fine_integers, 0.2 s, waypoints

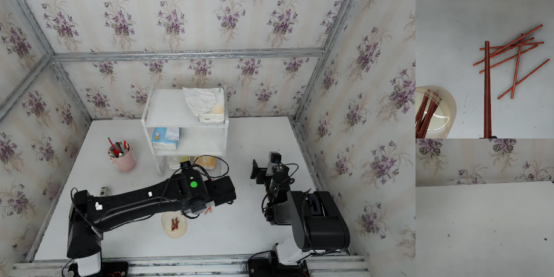R 367 -313 126, 98 -3 -19, -4 -100 -4, 93. L 189 -26 198, 48 8 -87, 27 -96 7, 2. Camera -128 -65 875, 64 -1 -77, -2 -100 0
36718,-31283,12591,-24145,850,-19940,9340,18869,-2613,19764,-30009,-4446,-7908,216

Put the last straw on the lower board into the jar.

36729,-31280,12616,-24137,851,-19951,9340,13542,-705,22866,-31701,-6336,-1256,0
